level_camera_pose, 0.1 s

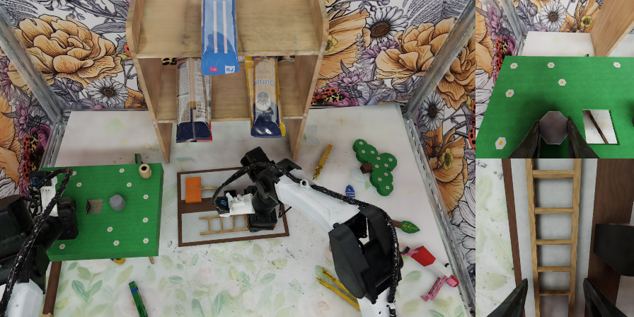R 44 899 371, -26 97 -2, -11 -1 99, 64. L -379 733 330, -5 62 79, 100 0 6, 28. Camera 926, 1 85 53, 100 -1 0
R511725343474597498489499599064 L405683333495562579600500506028

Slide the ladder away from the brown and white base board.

R511727342474597498489500599064 L405683332495562579600500506000
